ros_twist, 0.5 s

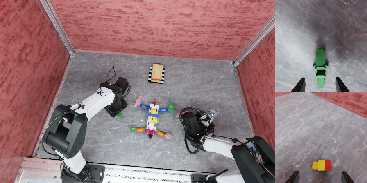R 311 -302 48, 66 -63 -41, -68 -73 1, 57. L 307 181 41, 1 1 -100, 72 -69 0, 44. Camera 25 54 827, 47 3 -88, 8 -100 1

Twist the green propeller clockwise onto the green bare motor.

right_twist: {linear: {x: 0.000, y: 0.000, z: 0.000}, angular: {x: 0.00, y: 0.00, z: 0.00}}
right_gripper: {position: 0.059}
left_twist: {linear: {x: -0.001, y: -0.002, z: -0.026}, angular: {x: 0.00, y: 0.00, z: -0.01}}
left_gripper: {position: 0.043}
